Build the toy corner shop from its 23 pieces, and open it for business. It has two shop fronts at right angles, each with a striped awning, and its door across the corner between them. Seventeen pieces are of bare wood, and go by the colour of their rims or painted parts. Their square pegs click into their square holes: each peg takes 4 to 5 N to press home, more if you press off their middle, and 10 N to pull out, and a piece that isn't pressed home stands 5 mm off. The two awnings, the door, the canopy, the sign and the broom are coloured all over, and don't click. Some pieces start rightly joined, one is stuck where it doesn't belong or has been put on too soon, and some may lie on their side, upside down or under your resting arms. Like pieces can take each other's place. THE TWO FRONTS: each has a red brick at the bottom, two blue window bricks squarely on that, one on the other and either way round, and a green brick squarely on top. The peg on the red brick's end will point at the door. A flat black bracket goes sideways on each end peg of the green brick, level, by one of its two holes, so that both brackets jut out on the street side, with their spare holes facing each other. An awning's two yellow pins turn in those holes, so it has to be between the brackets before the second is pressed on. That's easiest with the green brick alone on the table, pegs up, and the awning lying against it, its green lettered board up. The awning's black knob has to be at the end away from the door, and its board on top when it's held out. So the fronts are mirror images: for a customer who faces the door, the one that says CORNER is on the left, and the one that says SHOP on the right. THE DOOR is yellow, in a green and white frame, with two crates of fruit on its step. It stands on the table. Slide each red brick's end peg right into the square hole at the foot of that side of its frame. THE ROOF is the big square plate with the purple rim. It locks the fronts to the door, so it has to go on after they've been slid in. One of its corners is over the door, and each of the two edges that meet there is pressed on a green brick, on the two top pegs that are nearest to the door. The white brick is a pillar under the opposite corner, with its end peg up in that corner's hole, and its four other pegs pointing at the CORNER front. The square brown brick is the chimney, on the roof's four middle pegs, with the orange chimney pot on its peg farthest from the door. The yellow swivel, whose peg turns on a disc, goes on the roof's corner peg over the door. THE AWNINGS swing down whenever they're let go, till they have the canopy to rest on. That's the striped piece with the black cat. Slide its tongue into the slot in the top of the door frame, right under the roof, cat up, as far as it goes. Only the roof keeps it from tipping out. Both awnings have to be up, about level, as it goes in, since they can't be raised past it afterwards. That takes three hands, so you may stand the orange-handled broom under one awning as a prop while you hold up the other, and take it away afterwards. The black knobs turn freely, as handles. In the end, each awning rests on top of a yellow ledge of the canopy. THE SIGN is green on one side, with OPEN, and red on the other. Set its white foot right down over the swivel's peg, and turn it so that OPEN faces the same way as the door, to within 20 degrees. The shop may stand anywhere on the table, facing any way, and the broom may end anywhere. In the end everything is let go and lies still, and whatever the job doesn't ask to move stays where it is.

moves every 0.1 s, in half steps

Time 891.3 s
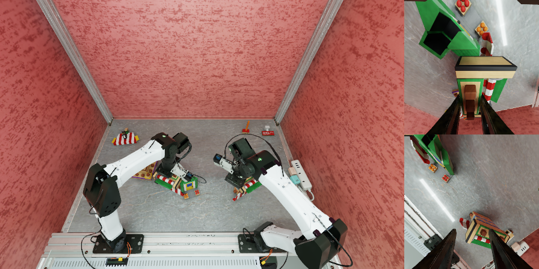C550 R535677338482594529550484585056 L464693348490599505457500410031

L520504491
L522504492
L523504491
L525504492
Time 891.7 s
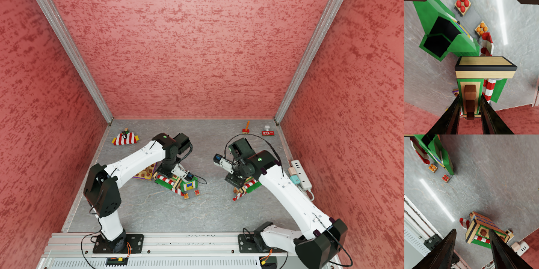C550 R535677338482594529550484585056 L465693348489599506456500410031

L523504491
L522504492495500496490
L519504495495498496490
L515504497
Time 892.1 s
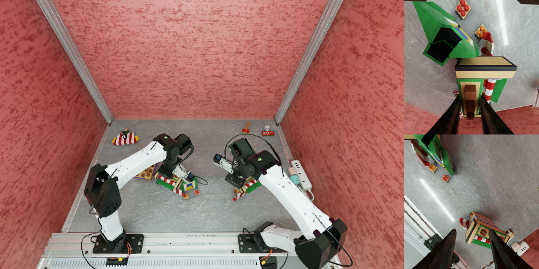C550 R535677338482594529550484585056 L466693347489599506456501410031

L515504497
L517504498
L517504498
L517504498
L517504498
L517504498
L513504497
L511504496
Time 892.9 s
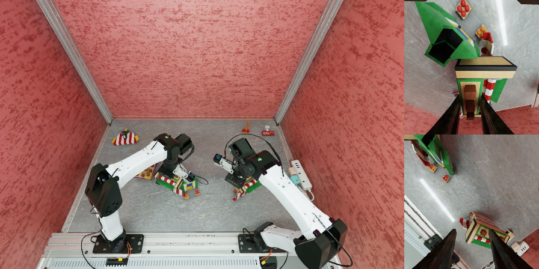C550 R535677338482594529550484585056 L466693347489599505456500410031

L511504496
L511504496
L511504496
L511504496
L511504496
L511504496
L508504496
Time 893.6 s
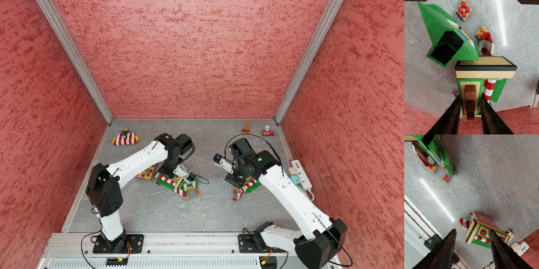C550 R535677338482594529550484585056 L467693347489599505457500410031

L507504498
L505504497
L505504497
L505504497
L505504497
L505504497
L505504497
L504504498
L505504497
L504504498
L508504496
L511502496
L512502495
L512502495
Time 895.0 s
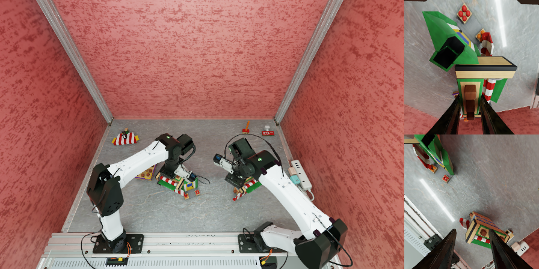C550 R535677338482594529550484585056 L468694347490599504457500410031

L508502496
L505502497
L504502498
hold
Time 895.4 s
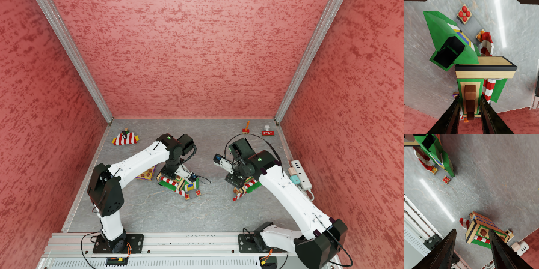C550 R535677338482594529550484585056 L469694346490599504457499409031

hold
hold
L500502500499502502514
L500502500499502502510
L497500500500502500507
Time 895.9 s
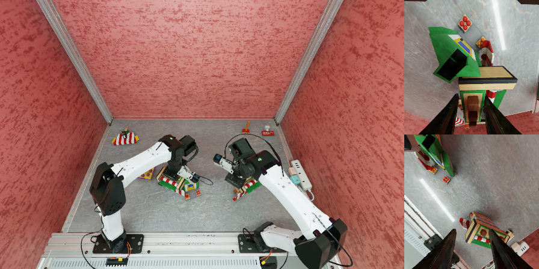C550 R535677338482594529550484585056 L473696345494600501456499410041

L479488506505500507500
L470484511506500508500
L465482510508500509500
R506502502501492493500 L468452510508498512500
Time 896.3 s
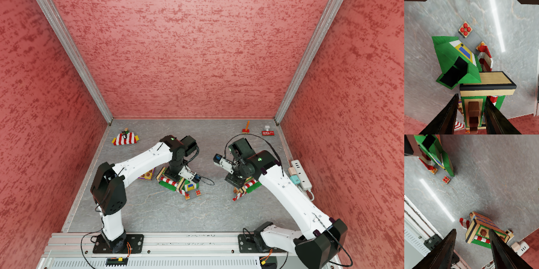C550 R535677338482594529550483585056 L474696345496600500456499410041

R510504503502486486500 L468424510508498512500
R510504503502486486500 L467424509508498512500
R517504504501480477495 L453422503513488506500
R523504506502472470495 L439428496516478503500
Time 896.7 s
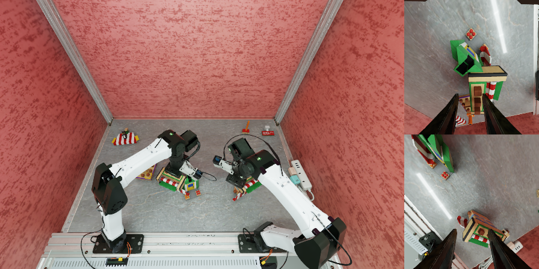C550 R536678338486595528543480588053 L476688346499600503457502410041

R528504507499466463494 L427424494520466498500
R529504506499462460500 L417418491522456492500
R530504504498458459495 L408428491520448491500
R530502502496456461500 L407444496518444491500
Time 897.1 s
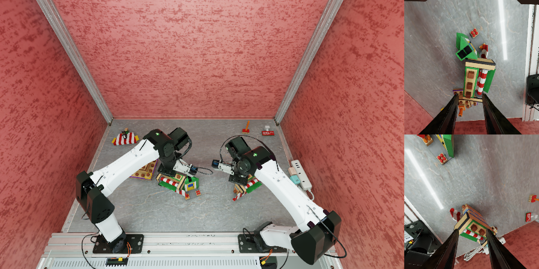C550 R540679340497596526524475594046 L470680343506599508474510404041

R531500503495456459500 L413456498518442491500
R531500503493456458500 L419460497516442490500
R530500502492456460495 L420460496517440488500
R531500500491456458495 L422462497517440488500
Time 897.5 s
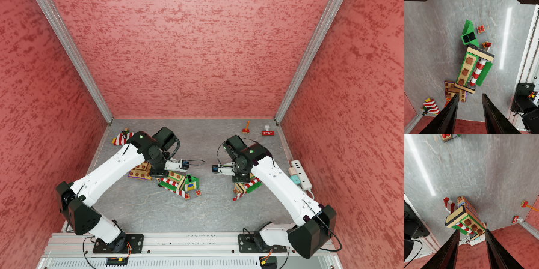C550 R543679341509596525500474597042 L463676341511599512499512401041

R534498500489456460500 L421466494517440488500
R533496501488456459500 L423470493516440487500
R533496501486454460500 L424476491516440487500
R533496501485454459500 L425480493516440487500
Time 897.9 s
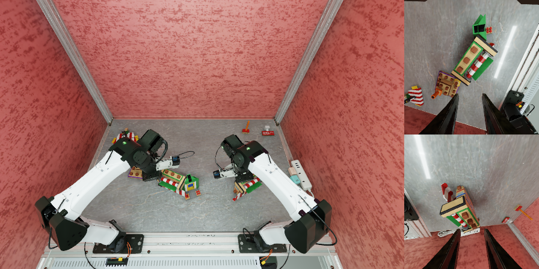C550 R546679342519595524477480595041 L456675338517597518526513404041

R533498501482456459500 L431488495516444487500
R533498501482456459500 L436496496515448489500
R530500502484462463500 L446508502514460496500
R527502499484468469500 L455512507513472500500
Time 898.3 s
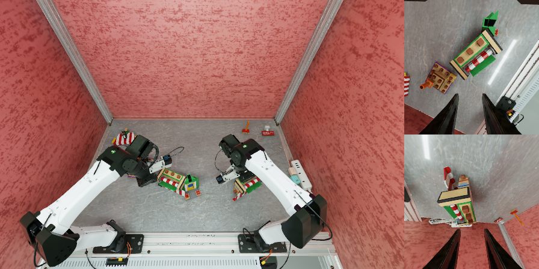C550 R550679343529593523458490590041 L452677335520595522545511411041

R525502498486474473500 L463512511515480504500
R521502497489480478500 L463504513515484504500
R518508497491486482500 L463492513516486506500
R518514497490492487500 L463484513515488507500
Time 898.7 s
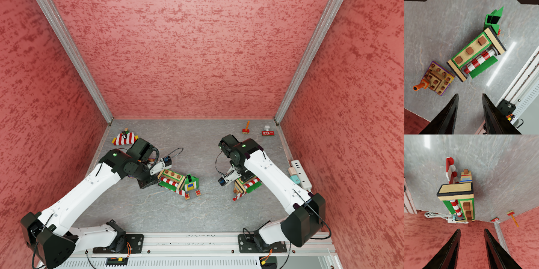C550 R551679344533591524450495587041 L452680336521595522547510412041

R518520497492494488500 L463482511515488507500
R518524497493496489500 L461484509514488509500
R520526498493496489500 L461484509514488509500
R517518498495498491500 L461484509514488509500
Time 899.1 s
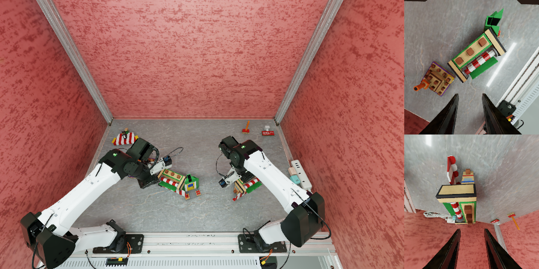C550 R552681344534591523449497586041 L452680336522595523547510413041

R514512499496498492500 L461484509514488509500
R513508497496498492500 L461484509514488509500
R514508496495498493500 L460484508512488510500
R514506493494498492500 L460484508512488510500
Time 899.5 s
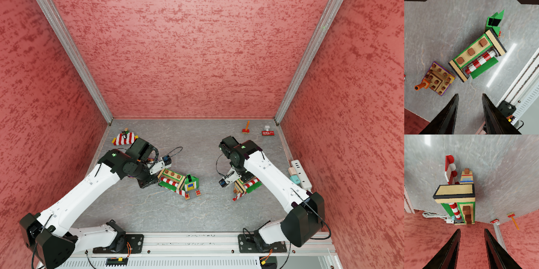C550 R552682345534591524448497586041 L452679336522595524548511413041

R514506493494498492500 L462488508512490510500
R512506492494498492500 L465492507511492512500
R512506492494498492500 L465492507511492512500
R512506492494498492500 L465492507511492512500
R512506492494498492500 L466492506509492510500
R512506492494498492500 L466494506509492510500
R512506492495498493500 L466494506509492510500
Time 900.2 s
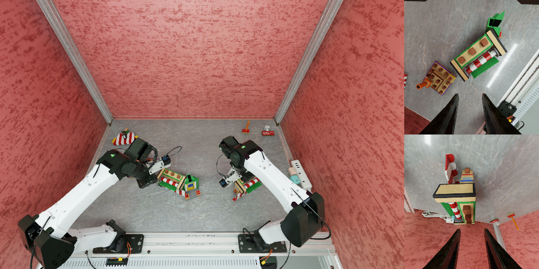C550 R552682345534591524448498585041 L451679336522594525549511413041

R511506493495500493500 L466494506509492510500
R508504494497500495500 L468492507509492510500
R507502495 L468494507509492510500
R507502495 L471494507508492509500
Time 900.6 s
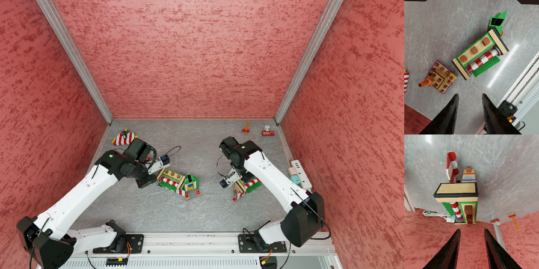C550 R553682344535591523447499585041 L450678336521594526550513414041

R505502494 L475496505507494511500
R504502495 L475498505505494509500
R504502495 L476498504505494509500
R504502495 L478498505505494509500
R504502495 L476498504505494509500
R504502495 L478496505505494509500
R504502495 L478498505505494509500
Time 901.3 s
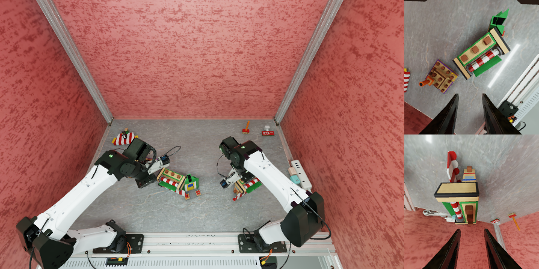C550 R553682344536590523447499585041 L450678337521594527550513414041

R504502495 L479496503505494509500
R503502497 L479498503506496508500
L479498503506496508500
L479498503505496507500
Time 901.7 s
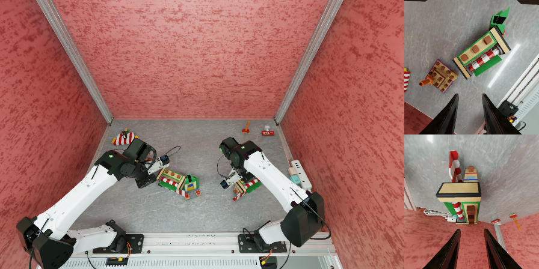C550 R553682344536590522447500585041 L450679336520594527550513415041

L479496503506496508500
L481494505506496508500
L481496505506496508500
L481494505506496508500
R504510501 L481494505506496508500
R506518502 L481494505506496508500
R507524504500502500500 L481494505506496508500
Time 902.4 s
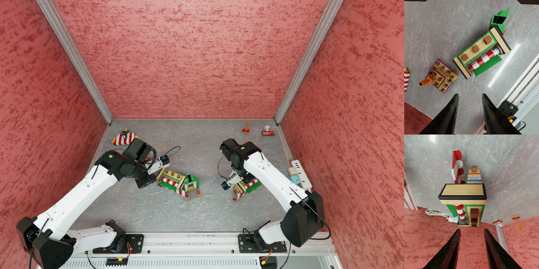C550 R555685343538590520448503585041 L450679337520594527550514415041

R502516510 L481494505506496508500
R498512514506500505500 L482496503505496507500
R498510514506500505500 L486496501503498505500
R498512514506500505500 L490500499
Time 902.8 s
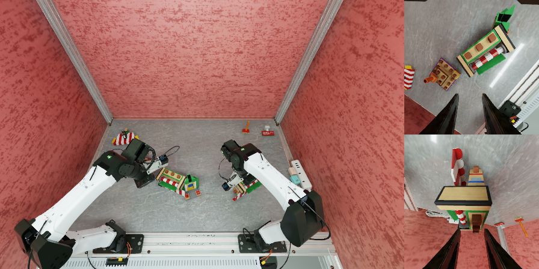C550 R556688343538590519449504586041 L448678337518594530551517416041

R497512513506500505500 L493502499
R495510512506500505500 L494502498
R494504511506500505500 L494502498
R494500511506500505500 L494502498
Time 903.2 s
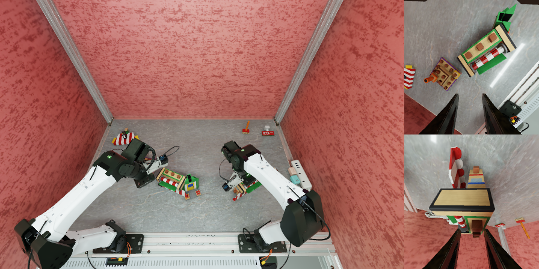C550 R556689343538590519449504586041 L448678337517594530551517416041

R494496511506498505500 L496502499
R495496509505500504500 L496502499
R495496509505500504500 L494502498
R494496508505500504500 L494502498
R494496508505500504500 L496502499
R494496508505500504500 L496502499
R494496508505500504500 L496502499
R494496508505500504500 L496502499
R494496508505500504500 L496502499
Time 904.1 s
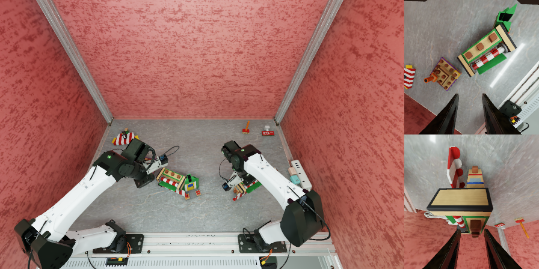C550 R556690343538590519449503586041 L448678337517594530551518416041

R495496506 L497502497
R496496505 L497502497
R497496503
R497496503
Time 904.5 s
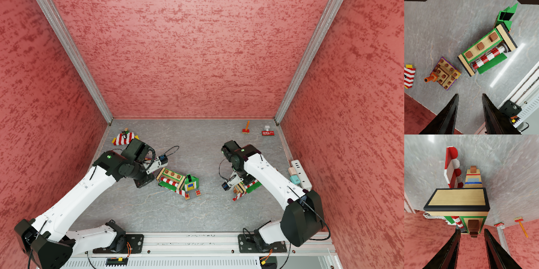C550 R556690344538590520449502586041 L447678337517594530551518416041

R499496502
R499496502
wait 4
R497498500
R497498500
R499502502
R500506503
R503510503
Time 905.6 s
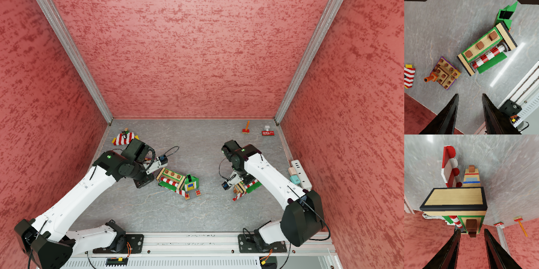C550 R556690345537590521449501586041 L447678337516594530551518416041

R504514501
R504518498
R505518497
R504518498
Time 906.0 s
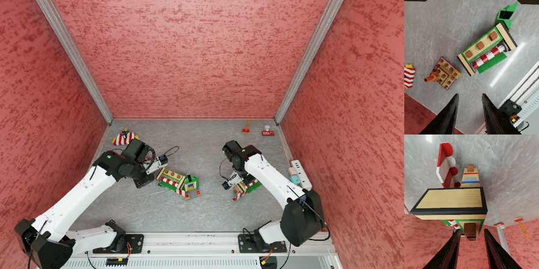C550 R557691345537590521449500586041 L447678337516594530551518416041

R505518497
R503514497
R503512497
R501508496
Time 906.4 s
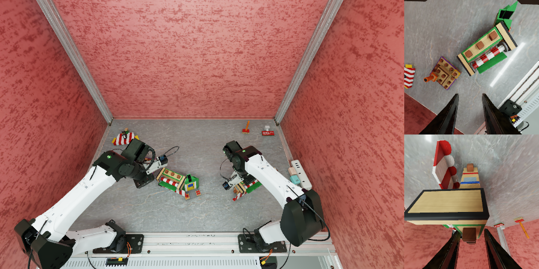C550 R557692346537590522449500586041 L447678337516594530551518416041

R501508496
R501508493
R501506493
R501508493
R502508491
R502508491
R502508491
R501506493
R501506493
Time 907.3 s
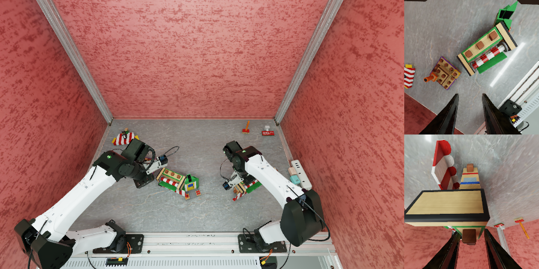C550 R557693346537590522449500586041 L447678337516594529551518416041

R501504493
R501504496
R502504494
R501504496
R501504496
R501504496
R501504496
R501504496
R501504496
R501502496
hold
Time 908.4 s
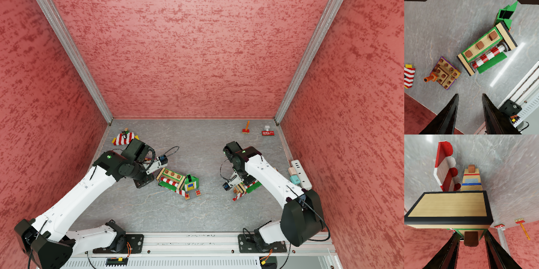C550 R557693345537591521449501586041 L447678337516594529551518416041

hold
hold
R501500498500500500477
R501500498500500500477
R500500500500500500487
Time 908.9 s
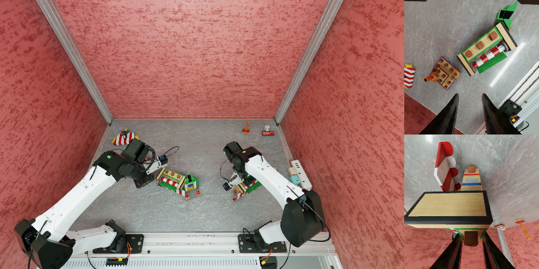C550 R557693345537591521449501586031 L447678337516594529551518416041

R500500500500500500487
R500500500500500500487
R500500500
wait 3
R500470500 L482494509500490500500
R500440500 L463486519500482500500
R500440500 L467486517500484500500
R485432518501492498490 L466480519501482498500
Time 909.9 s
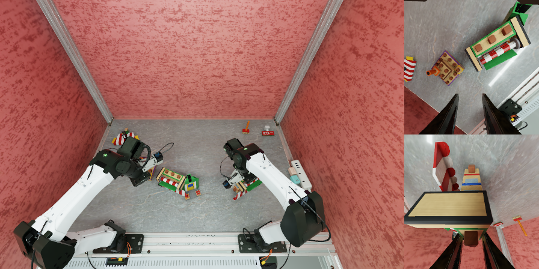C550 R557688346535591521449499586031 L442678339513594530558517420041

R471438528500486497490 L465476520501482498500
R461436538498480496490 L455474525501478498500
R445450548498476496490 L459480521501480498500
R436466548497472495490 L467490517500484500500
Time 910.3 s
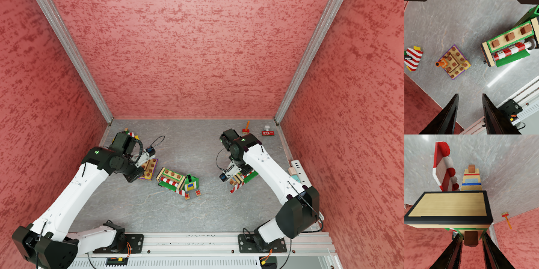C550 R550679352532591525442498581031 L435675342510594532567518428041

R431476552497470495490 L471496513498486499500
R451484537497478495490 L483496512498490499500
R448484537501478496490 L492504509
R440486538501474496490 L502512507
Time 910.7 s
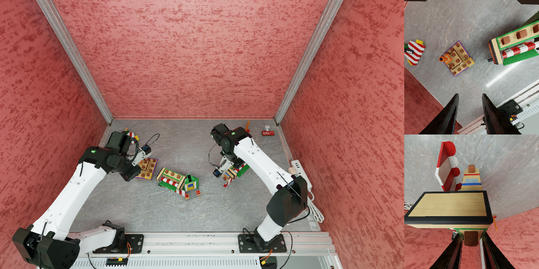C550 R541678358530591527432500574031 L431676343508594533571518432041

R423484548501470496490 L502520507
R440488538503476497490 L502518507
R439494535503478497490 L504508508
R433496533503476497490 L507498511
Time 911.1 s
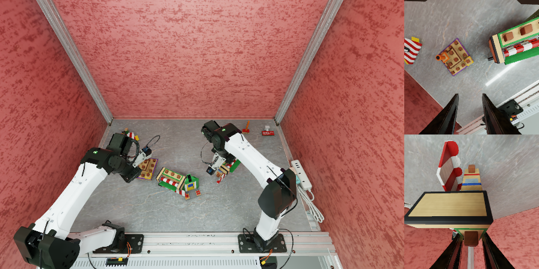C550 R532677363527591530424501565031 L431678342507595531571517432041

R414496543503472497490 L507498511
R432498535504478498490 L505498509
R433504527503476497490 L505498509
R431506523504476495490 L506498508
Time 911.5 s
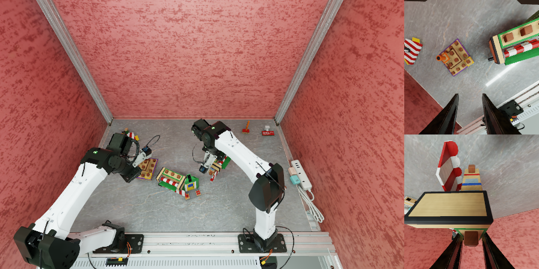C550 R521678368523591533417501555031 L431678342507595531571517432041

R419506529505474497490 L506498508
R430506525507478498490 L506498508
R447514513507484498490 L506498508
R459516505506488499490 L506498508
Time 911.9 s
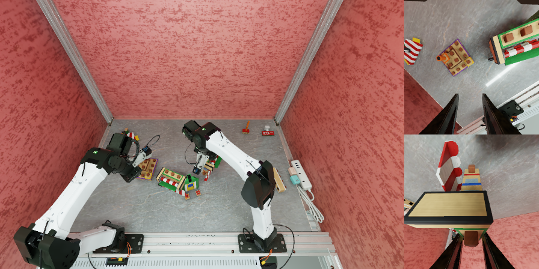C550 R512681369520591535411502546031 L431678343508595532571517432041

R462520502506490499490 L505500507
R464524499504492498490 L505500507
R470522501504494498490 L505500504
R475520502506496499490 L503500503
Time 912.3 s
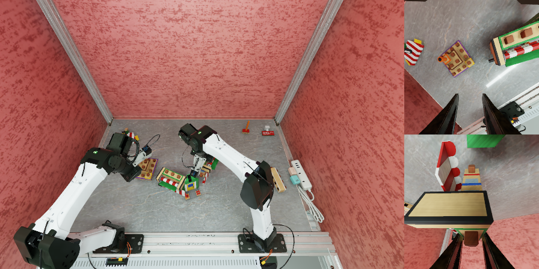C550 R508683367518591536410501543031 L431678343508594533571518432041

R480522502
R483520502
R483514499506500499490
R482510500507502501490
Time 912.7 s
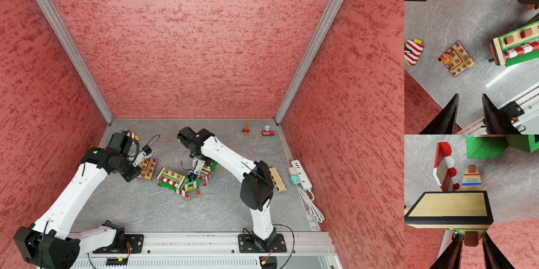C550 R507687366519591536409503541031 L431678343508594533571517432041

R484506500507502501490
R489502504507502501490
R491496508507502501490
R492494509507502501490
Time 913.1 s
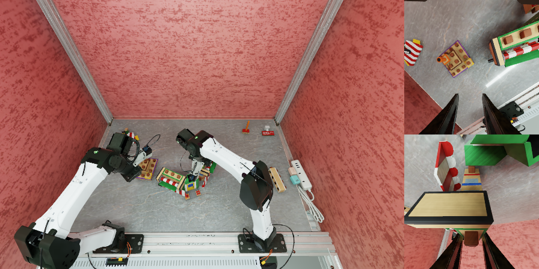C550 R506688365519592536409503541031 L431678343508594532571517432041

R492492509507502501490
R492492509507502501490
R491492508507502501490
R492494509507502501490
R492494509507502501490
R492492509507502501490
R494492508507502501490
R494492508507502501490
R494494508507502501490
R494494508507502501490
R494494508507502501490
R494492508507502501490
R494492508507502501490
R495492506507502501490
R495492506507502501490
R495492506506502499490
